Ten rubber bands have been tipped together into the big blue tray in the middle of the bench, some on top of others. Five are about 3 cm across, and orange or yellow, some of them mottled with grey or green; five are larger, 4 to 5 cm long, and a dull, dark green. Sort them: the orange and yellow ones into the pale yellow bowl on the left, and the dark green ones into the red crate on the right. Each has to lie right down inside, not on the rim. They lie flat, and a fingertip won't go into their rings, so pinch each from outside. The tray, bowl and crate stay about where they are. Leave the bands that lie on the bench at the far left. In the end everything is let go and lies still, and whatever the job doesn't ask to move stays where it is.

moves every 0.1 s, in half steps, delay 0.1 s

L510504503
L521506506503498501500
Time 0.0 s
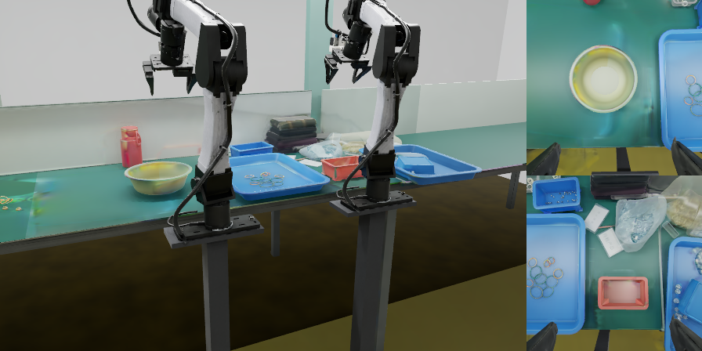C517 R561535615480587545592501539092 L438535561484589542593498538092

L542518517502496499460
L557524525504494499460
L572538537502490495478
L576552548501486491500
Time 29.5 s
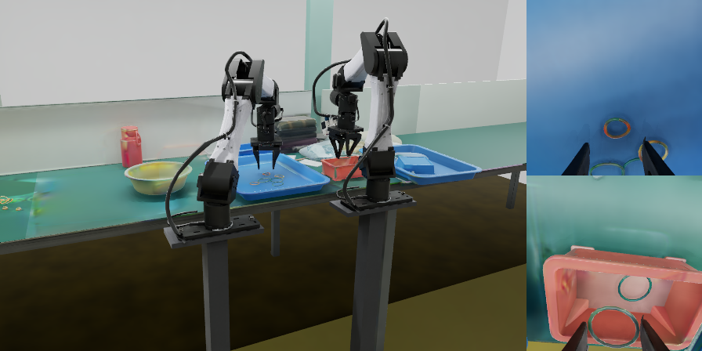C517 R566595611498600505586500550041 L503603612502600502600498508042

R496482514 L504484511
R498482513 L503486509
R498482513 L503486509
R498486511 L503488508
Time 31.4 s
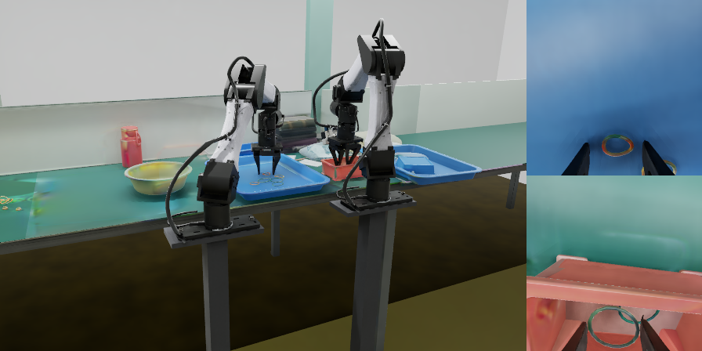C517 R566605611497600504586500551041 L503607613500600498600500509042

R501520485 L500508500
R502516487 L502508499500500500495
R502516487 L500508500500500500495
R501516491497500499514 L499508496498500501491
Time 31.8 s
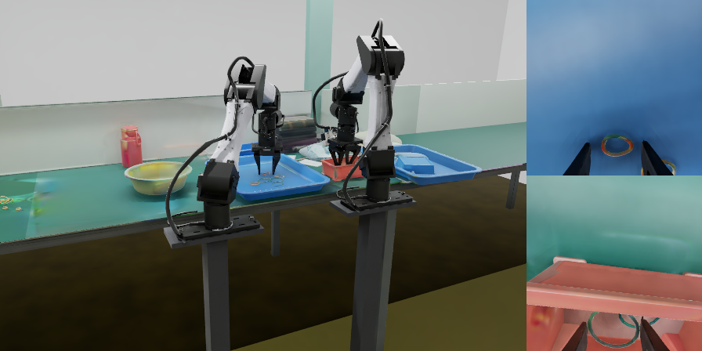C517 R567605611497600503586501551041 L503607613500600498600500509038

R501514496497500499513 L499508496498500501491
R500512494497500499507 L497508497498500501491
R500510494 L497506497498500501491
R501506496 L495506498498500501491
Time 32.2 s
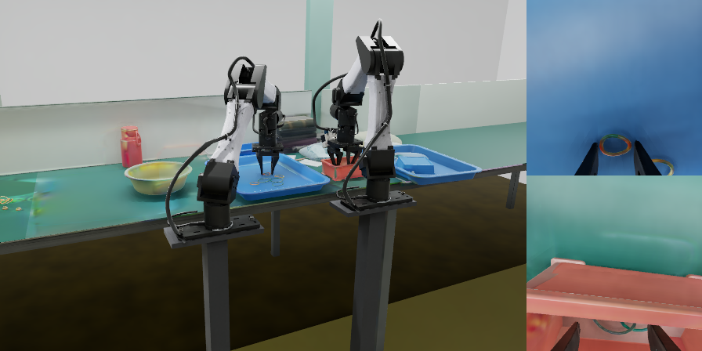C517 R567606611497600503586501551054 L504607612500600498600500509025

R501506496 L495506498498500501491
R501506496 L497506497498500501495
R500506494 L499506496498500501495
R500506494 L499506496498500501495
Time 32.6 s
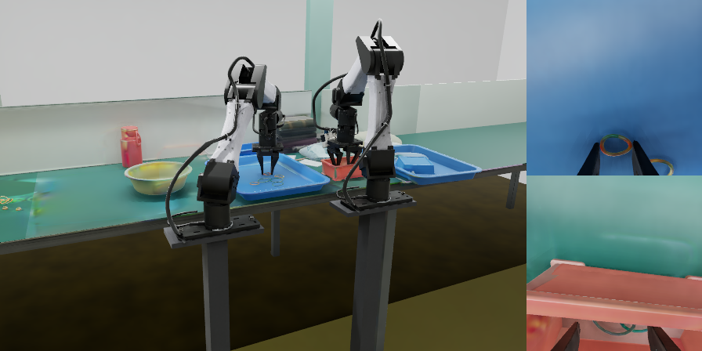C517 R567606611497600503586501551054 L504607612500600498600500509025

R501504496 L499506496498500501506
L497506497
L499506496
L499506496
L499506496
L499506496
L499506496
R500486506507500502500 L500490500502500499500
R499470511513500502500 L501474504506500500500
R496438518527504506500 L501442510514500497500
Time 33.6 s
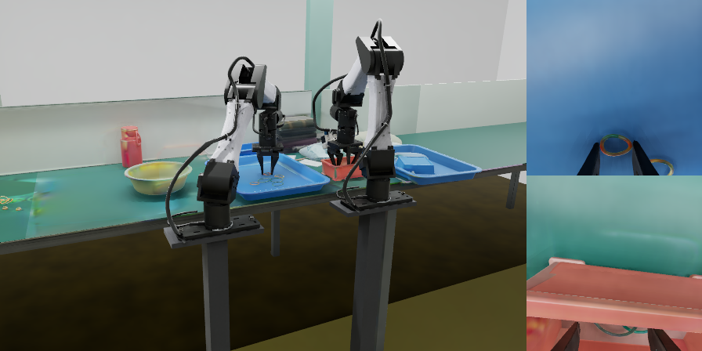C517 R567607611497600503586501551054 L504607612500600498600500509025

R494410525539508508500 L503410516523500494500
R482402521541516514500 L487378513532500493500
R472410510534524518500 L472346512540500493500
R448442490518534521495 L443338507544500491500
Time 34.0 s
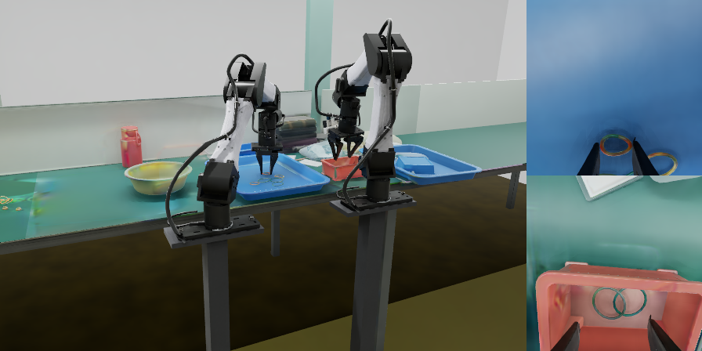C517 R565594615494597523589495545054 L502603611500600501600500509025

R428466476505542526495 L415350499542500494500
R411484461493552530494 L382390481532502500500
R402490453486560534500 L366422467523504505500
R391488446482566534500 L352436457519506506500
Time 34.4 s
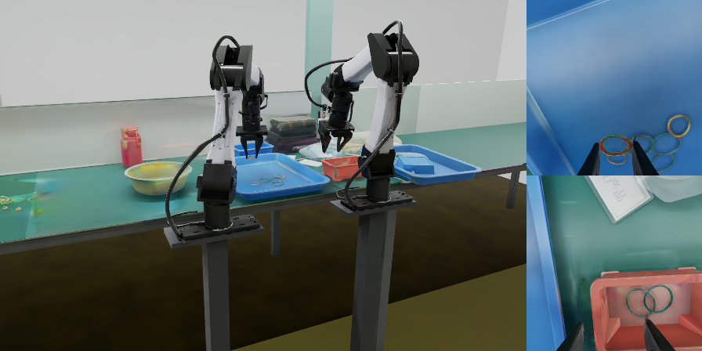C517 R551591611488596525596505527046 L485592606500599512599499512025

R386488444478570535500 L347436455519506506500
R383492443474574530500 L341432455519508506500
R382496445471576527500 L339432456518510509500
R384500451473576520500 L343436456517514507500
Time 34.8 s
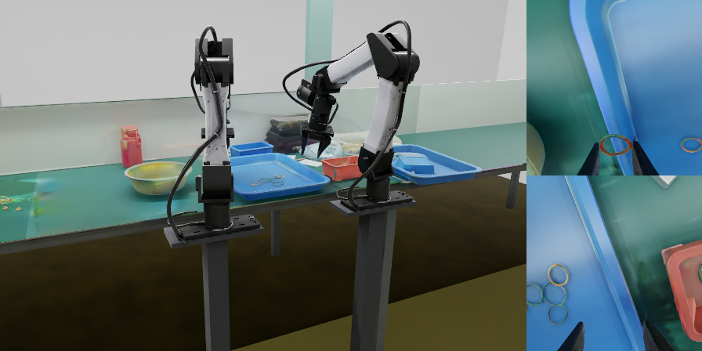C517 R532592600482597518598518497046 L457592596496599511599502515025

R388502456473574513500 L349440459515516506500
R400512460477568506500 L360446461513516502500
R410520465478564499500 L373452463511516501500
R429524471484552495500 L394456475510516499500
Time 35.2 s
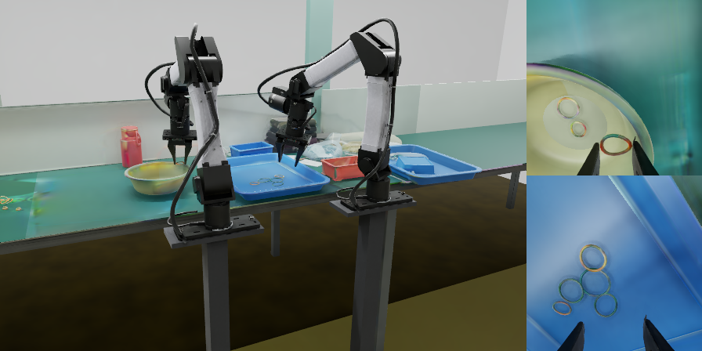C517 R515597592485599508593517466046 L431592585496600507599503515025

R442524480487542494500 L406460490512516498500
R465514491494530494500 L431466502512514498500
R478506497498520494500 L450466509512512498500
R484494503501510497500 L474460517515510499500
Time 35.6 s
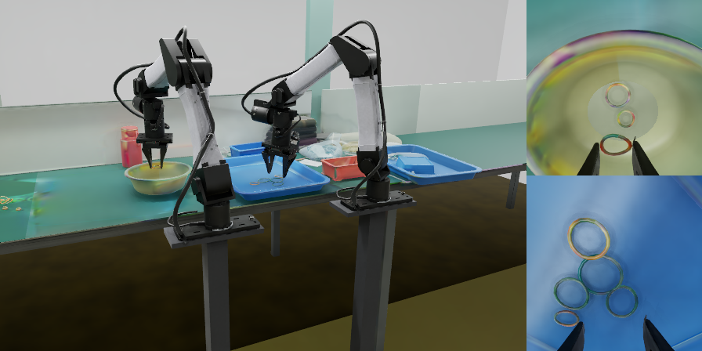C517 R510604588491600503586509450046 L418593580498600504599501512025

R486488507504506501500 L485454524518508502500
R487484506 L491452524518506502500
R489484506 L493452523516504503500
R487484506 L493452523516502503500
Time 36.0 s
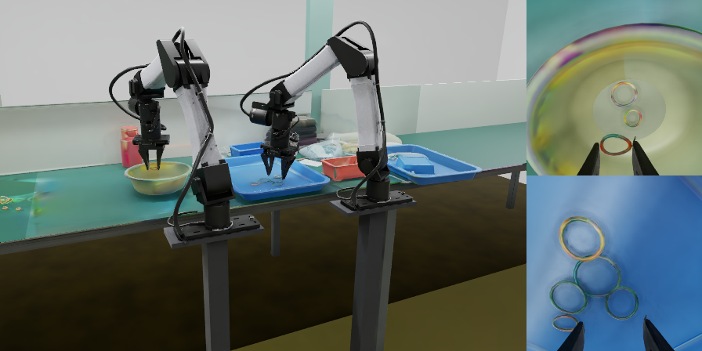C517 R510604588492600502585508448046 L417593580499600504600501510025

R490484508 L491452524516502503500
R492486507 L494460519515502501500
R495492504 L496468512511502501500
R496494501 L498476505507500502500
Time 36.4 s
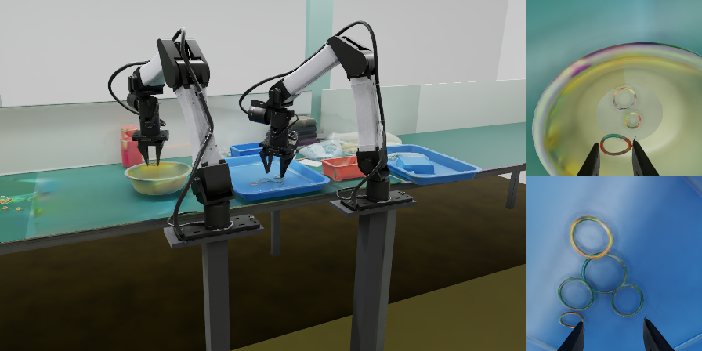C517 R508603589491600504585509448046 L417590582500600508600500509025

R498496501 L498478505506500504500
L499482503
L499488503
L500494500
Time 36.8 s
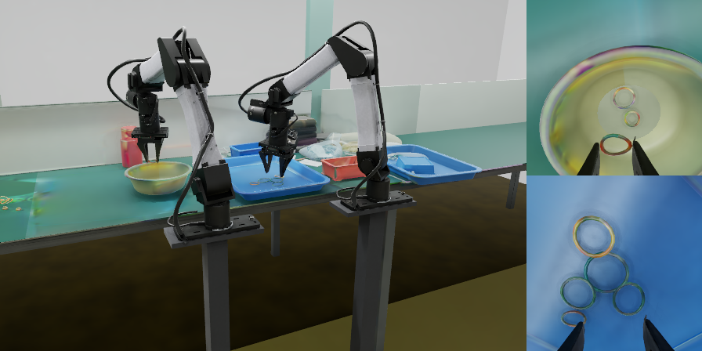C517 R508603589492600505585510448046 L417588583499599511600501509025

hold
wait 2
R506510500497500497500 L501518491
R513522500496500493500 L504536482
R516536499492500490500 L511564475495500498500
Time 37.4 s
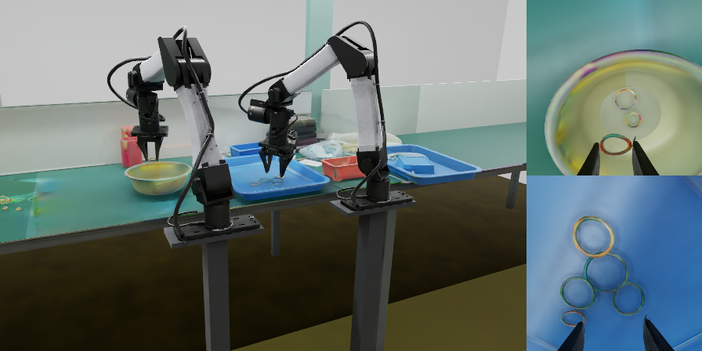C517 R508603589492600504585509448046 L416588583496599514600502509025

R520548495489500485500 L513586470489500493500
R519546494489498487500 L512590473489500493500
R517538494492498488500 L512590473489500491500
R513524495494498494500 L512582473487500492500
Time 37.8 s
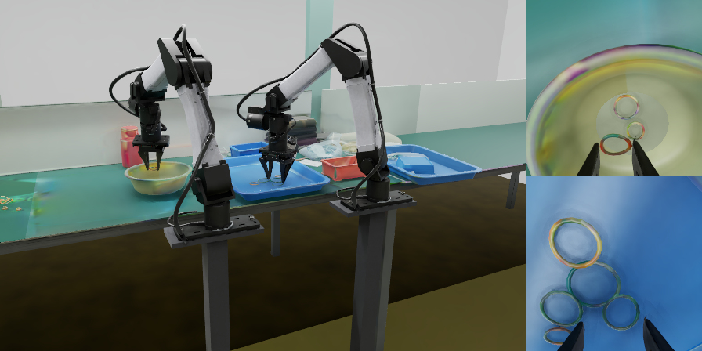C517 R510608588498600501585503448046 L417596582496599515600503509025

R511520496496498495500 L512574473486500490500
R510516499 L511564475486500490500
R510516499 L511556475486500490500
R510516499497498497495 L509550478489500491500
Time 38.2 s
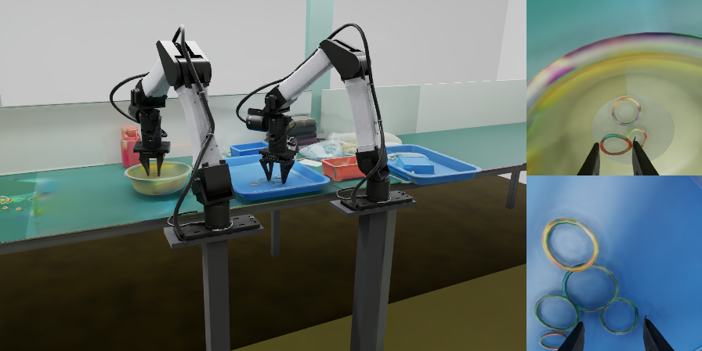C517 R510608588498600501585502448046 L417599581496599514600502509025

R510516499497498497495 L508550480489500491500
R511514496497498497491 L508548480489500491514
R511512496497500497491 L507548483489500491513
R509510497497500497491 L507540485489500493507
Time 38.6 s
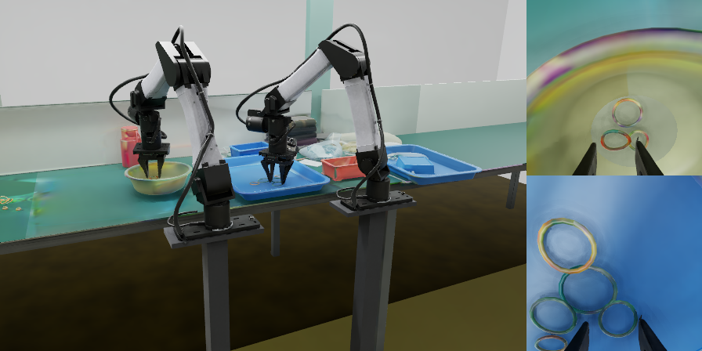C517 R511609588499600500586500449034 L417601581498599512600501509037

R506506500497502499491 L507530489492500494500
R504504499497502499491 L507526489494500496500
R502502499498500501491 L507526489494500496500
R502500499498500501495 L507528489492500494500
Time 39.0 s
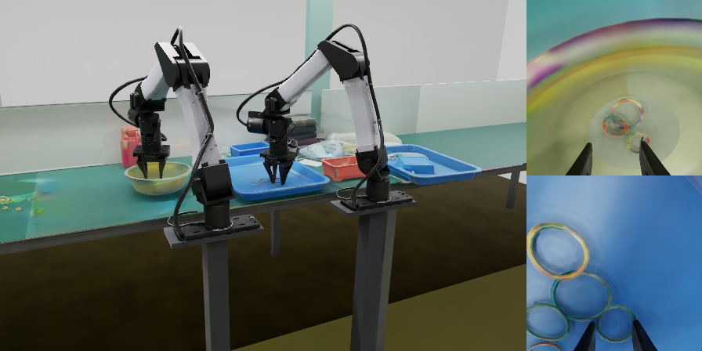C517 R511610588500600499586499449028 L417602581498599512600501509037

R501500497500500500495 L506526487492500494500
R501500497500500500495 L507524489494500496500
R501500497500500500506 L504514492
L501506496
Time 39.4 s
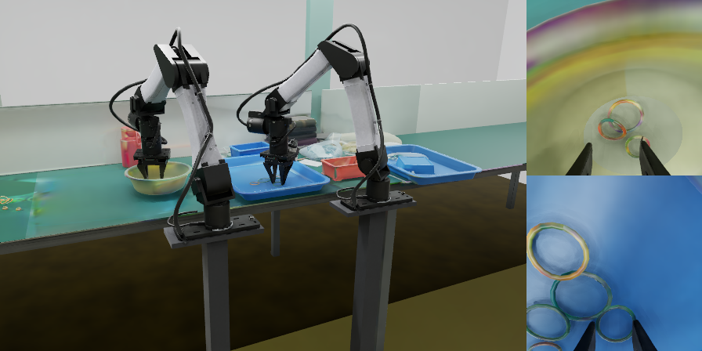C517 R511610588500600499586499449028 L418605579500600509600499509037

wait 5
R496486501504500505500 L499484504503500503500
R493470504505500509500 L496470508508500506500
R486438509513498519500 L494438513517500511500
R475406515519496530500 L491406516522502516500
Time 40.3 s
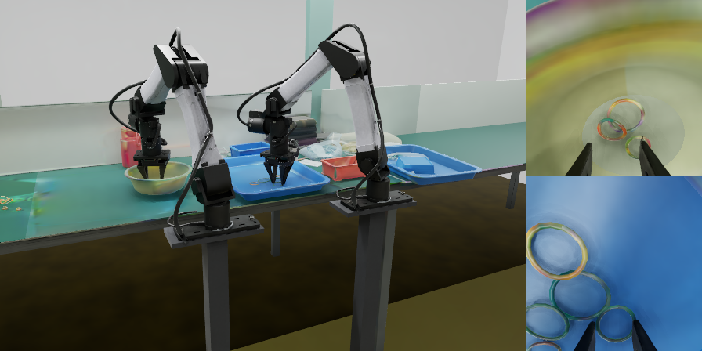C517 R511609588499600500586501449028 L418605579499600510600500509037

R482386523526488533500 L510380524530504519500
R498386526527482531500 L531370530532506521500
R532418531525474517500 L577398533525508512513
R554444534523468505500 L612430538516510505513
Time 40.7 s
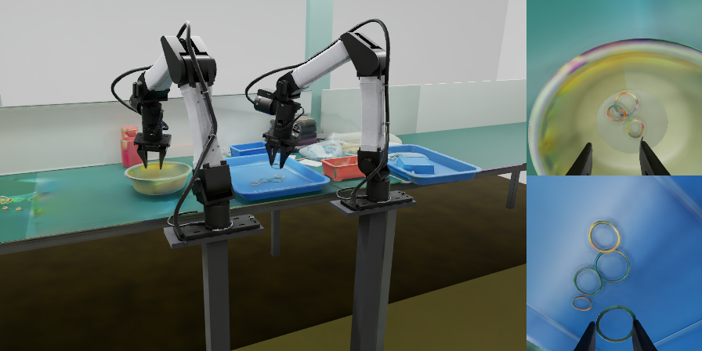C517 R511593591482598511587521455028 L421589583491597523600508506044

R577468539521460493500 L647462541509510497506
R591478543521454487500 L662474540506508494500
R605480547521448482500 L679476541504506492500
R610480549520444478500 L687474542501504491500
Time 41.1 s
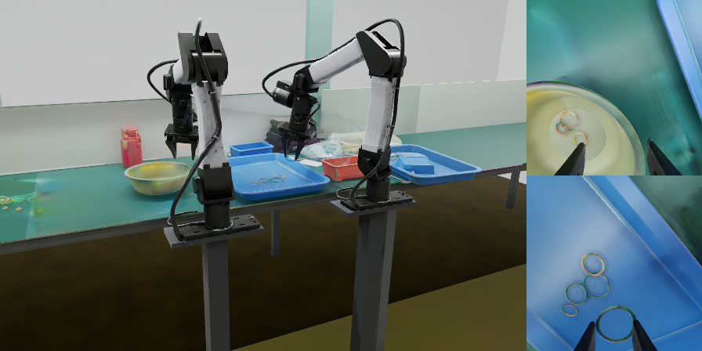C517 R526592598484598515594520471028 L447588591497597525600504493050

R615480552518442477500 L691478540497502492500
R617482551515440476500 L690482549496500493500
R616484549511440475500 L682498556492498494500
R611484547507438477500 L676514550486496496500
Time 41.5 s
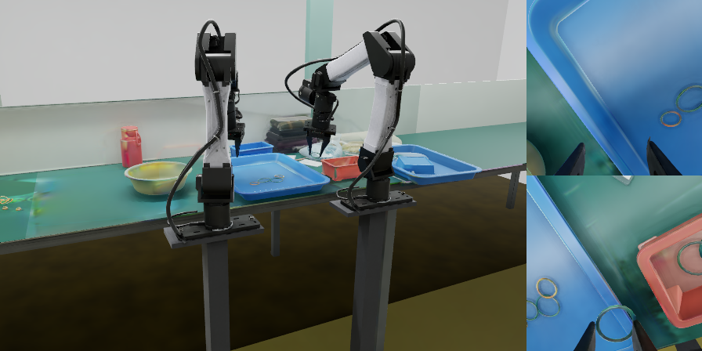C517 R547591606492598516599510492028 L481588598505598519599499483050

R601488544500442481500 L657526544485494499500
R591492545497446484500 L643532542486494503500
R573492547495454491500 L613532535489494504500
R560492545496460495500 L593532530491494505500
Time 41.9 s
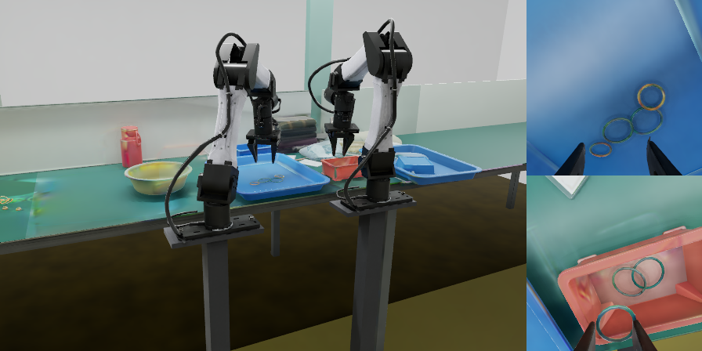C517 R565594611498600509599501512028 L507597604505600507598496480050

R540488537497470499500 L558520520496494506500
R524486532500478500500 L532510514499492504500
R507482527503486501500 L514496510501494504500
R498480524505490502500 L508486510503496503500
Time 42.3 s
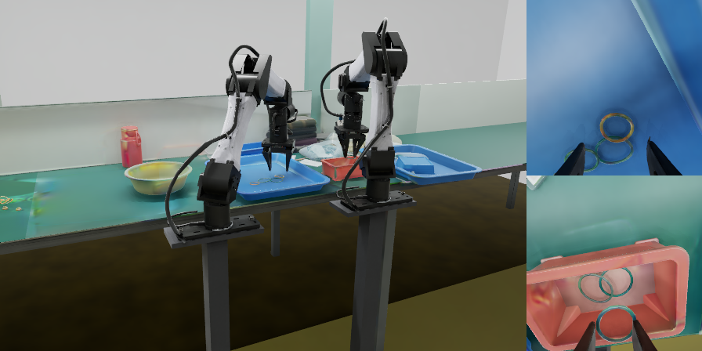C517 R572595613500600504597499522028 L513602605504600502598497482050

R494478521508494504500 L508484510505498502500
R494478519508496504500 L508484510505498502500
R494478519508498504500 L507486508505498502500
R494478519508498504500 L507486508505498502500
